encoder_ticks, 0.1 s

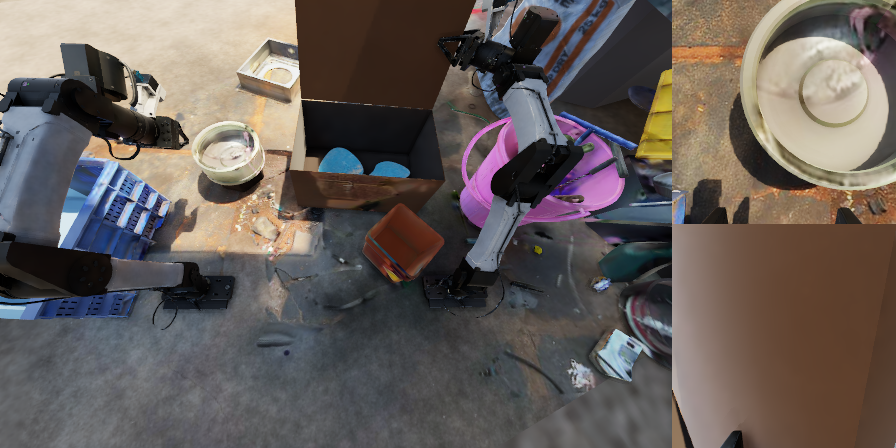R joints -5 128 131 -9 -56 4, 603 -306 382, 63 78 -6, 76 -62 -16, 50. L joints 2 80 88 -66 1 4, 337 407 266, 53 1 -85, -3 -100 -3, 49. Camera -84 16 710, 39 -5 -92, -1 -100 5
1995,3505,3536,1951,1415,2097,50,2068,2957,3050,1295,2056,2089,49

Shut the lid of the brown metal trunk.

1987,3451,3556,1799,1380,1941,50,2068,2957,3050,1295,2056,2089,50
